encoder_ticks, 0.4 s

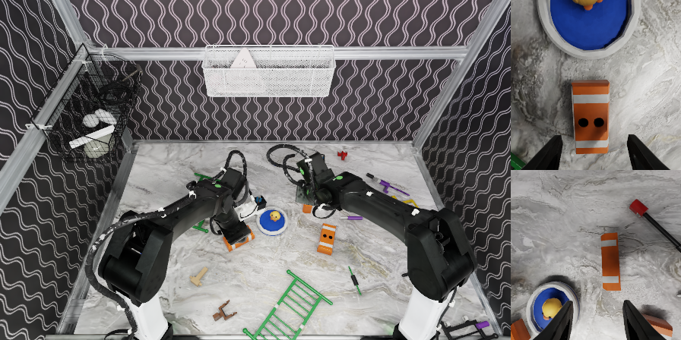R joints 32 105 78 -33 12 36, 408 -97 121, 55 8 -83, -8 -98 -15, 47. L joints -27 102 70 -47 9 32, 309 117 67, 11 -22 -97, -87 -50 2, 63. Camera -125 56 891, 63 1 -78, 0 -100 -1
2412,3241,2941,1678,2188,2454,47,1743,3207,2842,1518,2152,2410,63

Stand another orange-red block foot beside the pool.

2416,3312,2931,1685,2233,2401,48,1749,3192,2846,1519,2156,2415,64
